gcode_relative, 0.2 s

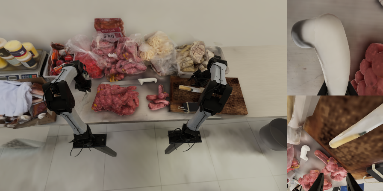R 331 -384 146, 24 38 -89, -77 -48 -41, 36. L 338 349 80, -1 0 -100, 6 -100 0, 24. Camera -190 -36 915, 49 -2 -87, -4 -100 -1

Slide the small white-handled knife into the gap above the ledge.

T1 G91 G1 X0.0 Y0.0 Z0.0 A0.0 B0.0 C0.0 S36.3
T2 G91 G1 X0.3 Y-9.7 Z25.5 A-0.7 B-0.7 C1.6 S13.7
